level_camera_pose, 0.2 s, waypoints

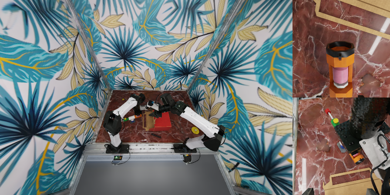R 45 595 328, -75 65 13, 16 0 99, 55. L -74 747 392, -1 100 0, 34 0 -94, 37. Camera 890, 1 78 63, 100 -2 0
R511649332425565513516500599055 L482687348499600500534500406037

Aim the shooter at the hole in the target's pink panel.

R511649332425565513516500599056 L479680347506600504538502407037
